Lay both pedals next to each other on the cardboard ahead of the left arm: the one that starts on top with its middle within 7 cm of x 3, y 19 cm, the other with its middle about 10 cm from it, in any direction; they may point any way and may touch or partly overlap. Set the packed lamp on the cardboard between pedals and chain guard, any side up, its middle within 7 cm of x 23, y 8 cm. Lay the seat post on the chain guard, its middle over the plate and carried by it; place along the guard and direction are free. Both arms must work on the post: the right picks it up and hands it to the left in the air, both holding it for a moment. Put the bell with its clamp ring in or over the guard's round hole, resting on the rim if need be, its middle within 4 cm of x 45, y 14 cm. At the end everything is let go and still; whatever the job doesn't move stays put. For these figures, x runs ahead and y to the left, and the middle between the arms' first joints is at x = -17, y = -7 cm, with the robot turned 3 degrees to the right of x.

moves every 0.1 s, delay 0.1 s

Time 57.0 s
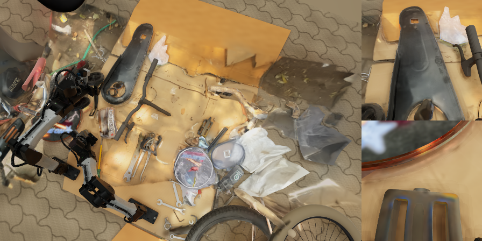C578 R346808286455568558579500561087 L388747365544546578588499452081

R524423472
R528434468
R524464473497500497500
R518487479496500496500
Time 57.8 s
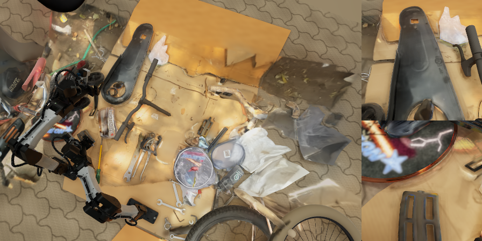C578 R352783279453565560579500561087 L388747365544546578588499452081

R506495492
R504491495
R502492498
R501496500
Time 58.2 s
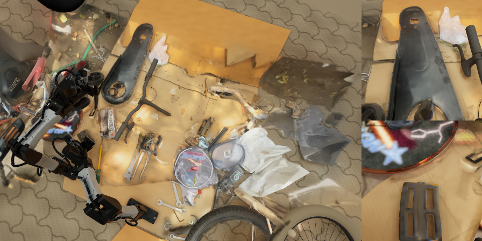C578 R354783277454566559579500561087 L388747365544546578588499452081

hold
R500503500
R500503500
R500502501
R500502501
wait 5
R503502504
R512502514500503500500
R526502529499507499500
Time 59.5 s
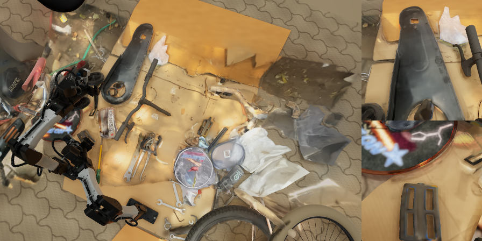C578 R354782277454566559579500561087 L388747365544546578588499452081

R544502545499511499500
R565502563498516498500
R582503573497519498500
R597507575496520498500
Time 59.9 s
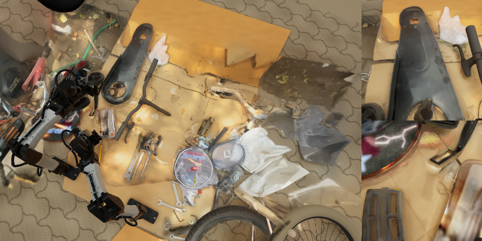C578 R369781290463566565586499550087 L388747365544546578588499452081

R612511570494521498500
R626512563493522498500
R639513554493523499500
R649514541493524500500
